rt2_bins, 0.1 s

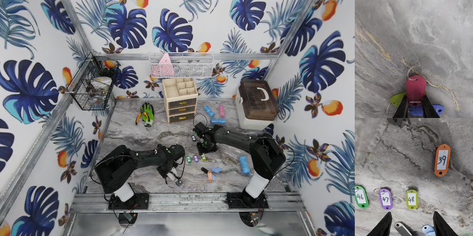R 259 -108 61, 9 0 -100, 22 -98 2, 56. L 152 111 16, 1 0 -100, -65 76 -1, 21. Camera -131 62 892, 62 -1 -79, -1 -100 0

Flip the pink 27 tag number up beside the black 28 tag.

0 128 128 128 128 128 128 103 128 127 136 127 128 128 218
